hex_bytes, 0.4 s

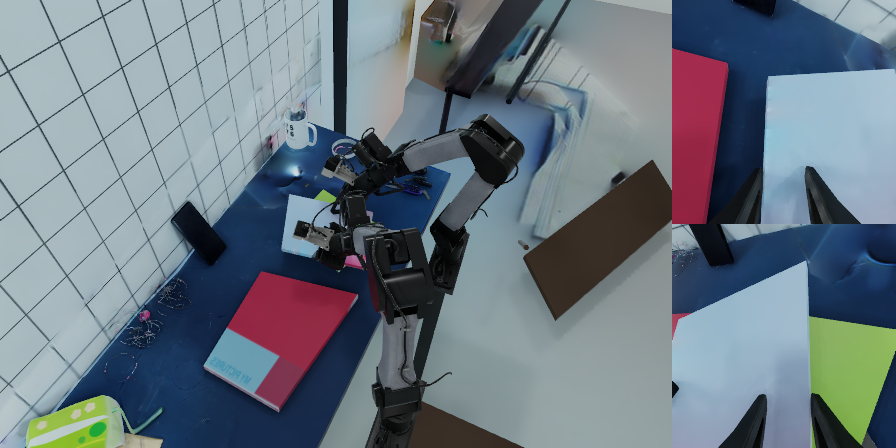R -1 967 934, -70 71 -1, 26 27 93, 37. L -49 973 785, -57 71 41, 27 -32 91, 36. Camera 1050, 0 74 67, 100 0 0

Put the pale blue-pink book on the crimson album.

88731E99C7B99368769C096E3876908027AC8D09C5
